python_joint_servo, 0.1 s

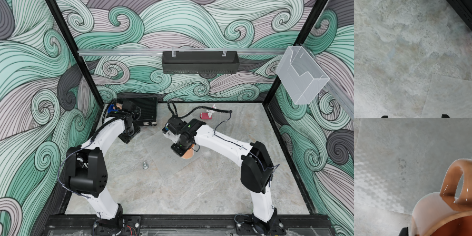R joints 50 116 102 -60 2 -2, 300 33 131, 23 18 -96, 77 -64 6, 10. L joints -7 99 79 -53 -10 -54, 380 286 131, 31 14 -94, 73 -67 14, 47. Camera -128 36 876, 64 1 -76, 0 -100 -1
right.servo_j([0.865, 2.031, 1.778, -1.050, 0.038, -0.038])
right.gripper.move(0.010)
left.servo_j([-0.126, 1.729, 1.378, -0.933, -0.180, -0.951])
left.gripper.move(0.047)

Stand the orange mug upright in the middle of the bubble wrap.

right.servo_j([0.749, 2.111, 1.900, -1.038, -0.168, -0.576])
right.gripper.move(0.000)
left.servo_j([-0.216, 1.556, 1.180, -0.944, -0.077, -0.611])
left.gripper.move(0.046)
